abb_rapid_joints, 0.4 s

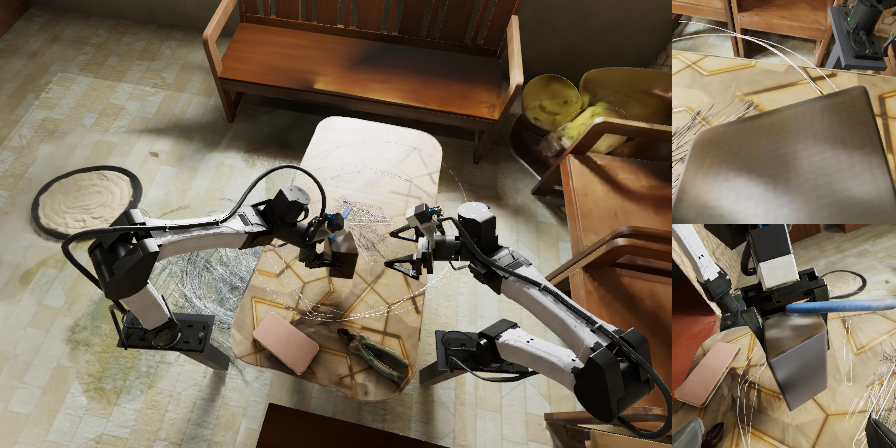R joints 31 59 35 -6 -50 -4, 180 -140 484, 8 95 -31, 93 -18 -32, 91. L joints -53 98 61 -5 35 18, 197 -16 413, -8 -84 -54, -99 1 12, 67. Camera -180 -16 1241, 48 1 -88, 6 -100 2
T_ROB_R: MoveAbsJ [30.8,58.9,35.1,-6.4,-50.1,-3.6], vmax, fine, tool0;
T_ROB_R: g_MoveTo 90.9;
T_ROB_L: MoveAbsJ [-52.7,98.2,61.3,-4.6,35.1,17.9], vmax, fine, tool0;
T_ROB_L: g_MoveTo 67.4;

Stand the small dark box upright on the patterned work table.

T_ROB_R: MoveAbsJ [49.5,57.7,46.4,-25.9,-29.8,0.5], vmax, fine, tool0;
T_ROB_R: g_MoveTo 91.8;
T_ROB_L: MoveAbsJ [-52.8,102.8,59.7,-0.8,34.7,19.8], vmax, fine, tool0;
T_ROB_L: g_MoveTo 26.0;
